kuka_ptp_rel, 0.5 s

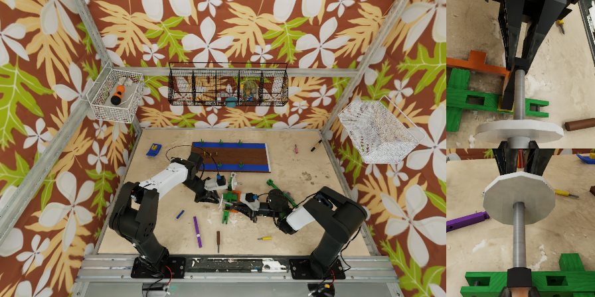R joints 37 101 19 64 -39 -13, 219 1 69, 19 95 -25, 98 -19 1, 13. L joints -21 96 64 -55 46 68, 235 87 104, -23 -68 -69, -97 8 24, 15. Camera -109 64 874, 63 0 -78, 0 -100 1

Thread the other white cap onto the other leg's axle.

R: GRIP(0.0)
L: PTP_REL {A1 -0.10, A2 -0.12, A3 -0.45, A4 0.87, A5 0.28, A6 -0.37}
L: GRIP(0.0)
